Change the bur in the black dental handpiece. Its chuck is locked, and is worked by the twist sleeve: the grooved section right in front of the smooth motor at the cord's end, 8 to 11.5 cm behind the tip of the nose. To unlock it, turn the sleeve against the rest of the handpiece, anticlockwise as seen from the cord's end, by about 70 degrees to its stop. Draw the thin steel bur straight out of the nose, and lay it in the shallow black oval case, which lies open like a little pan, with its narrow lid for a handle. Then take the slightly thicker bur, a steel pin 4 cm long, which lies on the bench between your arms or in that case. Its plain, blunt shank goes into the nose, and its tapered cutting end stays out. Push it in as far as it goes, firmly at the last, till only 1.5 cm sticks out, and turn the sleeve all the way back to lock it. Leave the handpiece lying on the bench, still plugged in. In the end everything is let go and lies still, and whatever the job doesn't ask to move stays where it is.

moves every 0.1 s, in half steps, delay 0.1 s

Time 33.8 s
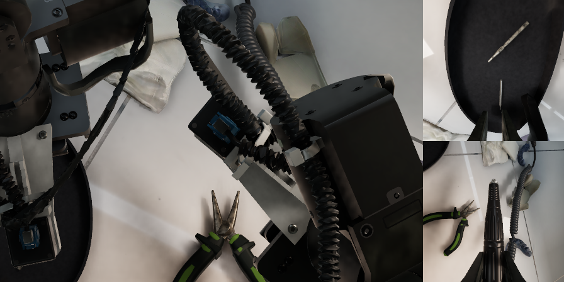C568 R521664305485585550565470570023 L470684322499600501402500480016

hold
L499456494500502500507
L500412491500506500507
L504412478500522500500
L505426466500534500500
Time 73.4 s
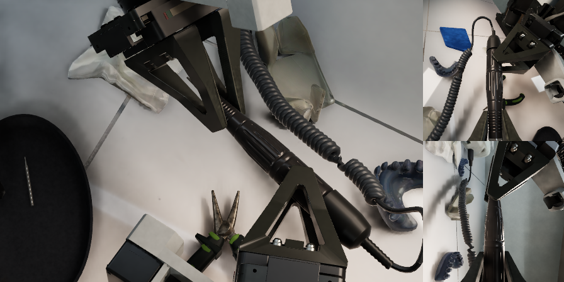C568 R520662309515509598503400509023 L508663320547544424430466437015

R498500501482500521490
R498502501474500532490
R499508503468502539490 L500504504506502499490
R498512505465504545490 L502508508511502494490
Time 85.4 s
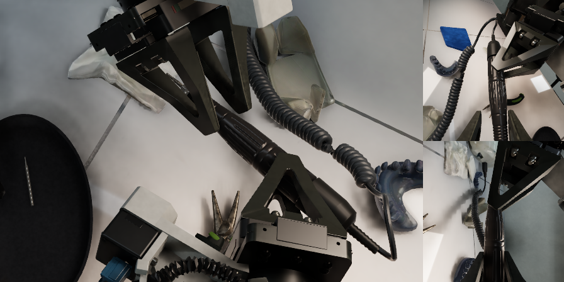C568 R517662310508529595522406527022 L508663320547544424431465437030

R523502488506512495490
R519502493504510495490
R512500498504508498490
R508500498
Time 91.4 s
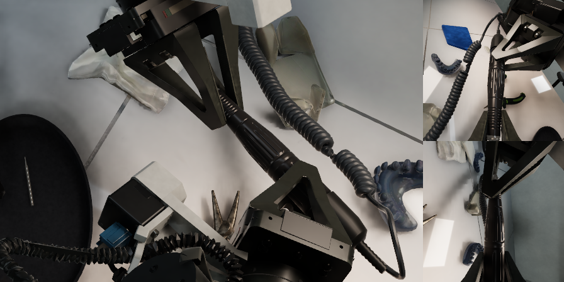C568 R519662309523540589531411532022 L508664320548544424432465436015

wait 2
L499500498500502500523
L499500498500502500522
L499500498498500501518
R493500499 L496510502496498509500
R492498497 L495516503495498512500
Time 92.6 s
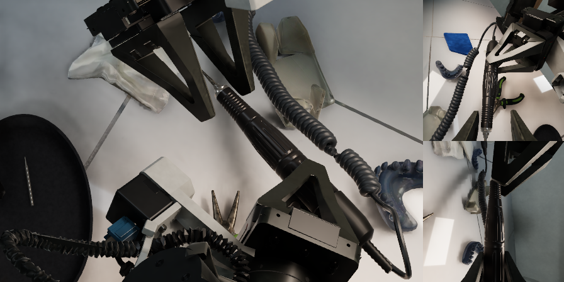C568 R521663309524541588532411533022 L507658325550544425430470435036

R497518499473494530490 L453474545527514509500
R498514501470496538490 L455472535533518508500
R493506504469496545490 L454472533536518508500
R488506502468496546490 L455464535540518508500
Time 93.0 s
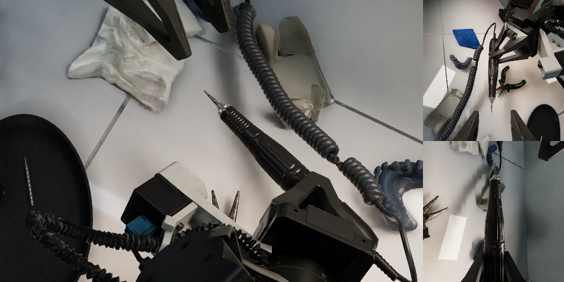C568 R522667308517556581540421546022 L503654332546554429426478436036

R485508501466494547490 L464470526532514506500
R484510499466494547490 L470480516521510505500
R481508498467494549490 L476494506511506508500
R478506498467492549490 L480500506508502507500
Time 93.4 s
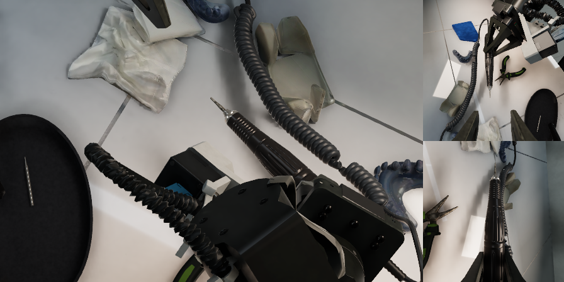C568 R524672308507571570553438558022 L500650334542561433423485438036

R474502498468492551490 L484498508507502505500
R472498499468492551490 L486496507506502503500
R472496499467492553490 L489494506
R470498500467490553490 L493494504
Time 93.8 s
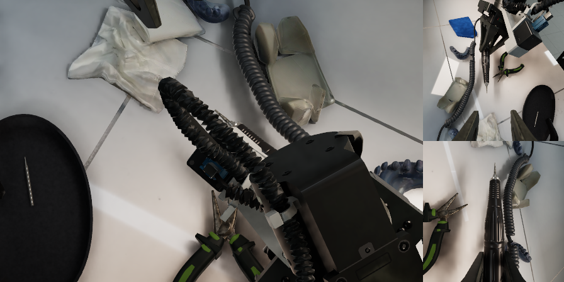C568 R524674308492581558563459566022 L499651335540564434423484438036

R471502497466490551490 L496494502
R469508493463488551490 L501496502
R468522490464488548490
R468528490468488543490
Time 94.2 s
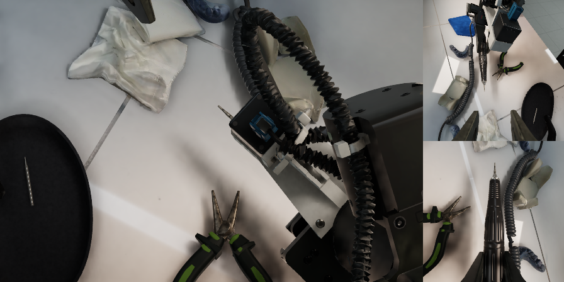C568 R525677309477586546569481570022 L498650335540565435423486438036

R468526490475488538490
R467518492484490531490
R469508500492490524490
R471504504498492522490
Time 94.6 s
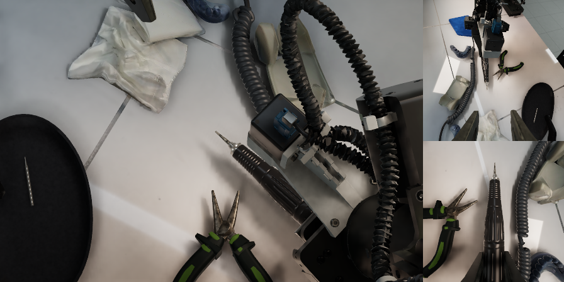C568 R524683307469588536569495572022 L498650335540565435423486438036

R473506505498492519490
R477510503499494516490
R479512502499494516490
R481512498498494517490
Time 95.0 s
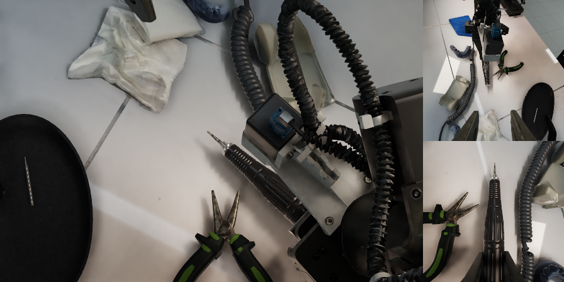C568 R523684308468587537569495572022 L498650335540565435423486438036

R481510494497494515490
R481506494497494515490
R481502494497494515490
R483502493497494515490
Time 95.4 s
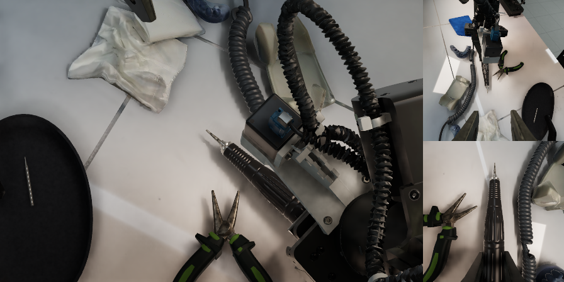C568 R523685308467587537569495572022 L498650335540565435423486438036

R482502491496494513490
R482504491496494513490
R485502492496494513490
R487500493497496511490
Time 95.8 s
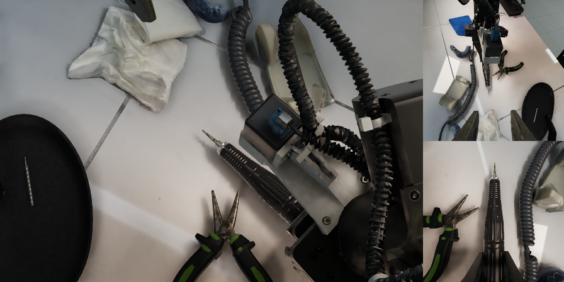C568 R522686308464586536568498573022 L498650335540565435423486438036

R491498496497496508490
R491498496
R496500497
hold
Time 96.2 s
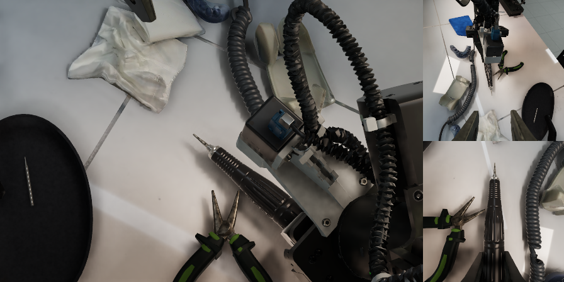C568 R521685307461585535567501574022 L498650335540565435423486438036

hold
hold
hold
R502502499499500498519
R500502500500500500519
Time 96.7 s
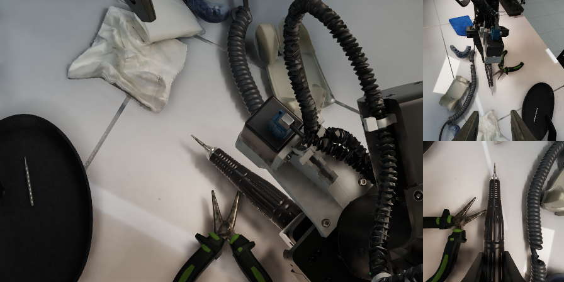C568 R521685307460585534567501574024 L498650335540565435423486438036

R500500500502500499516
R503500496
R503484494
R505464493
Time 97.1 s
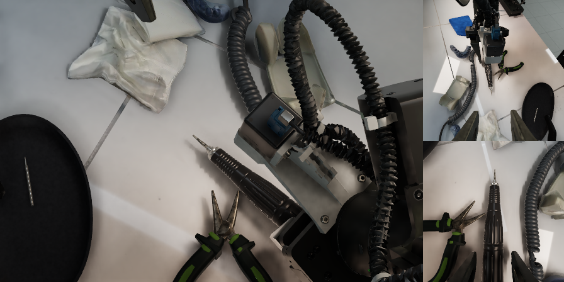C568 R521685308460584536567501574040 L498650335540565435423486438036

R505436493
R504406498
R503388501
R503392494
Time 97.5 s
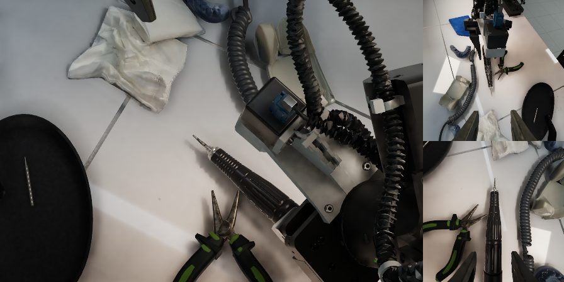C568 R520674310459583538567499574040 L498650335540565435423486438036

R509432482491502496500
R509468475488502495500
R509492475488502495500
R508494480491502496500
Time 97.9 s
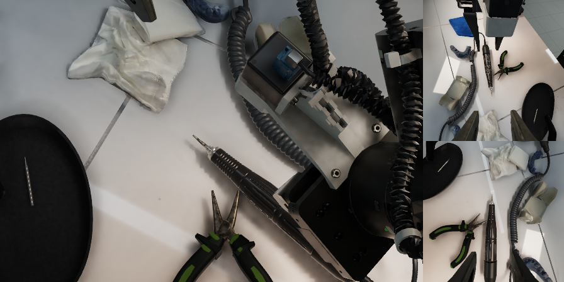C568 R520667309459584536567500574040 L498650335540564435423486438036

R507490487495502496500
R506488490
R504486495
R503484501
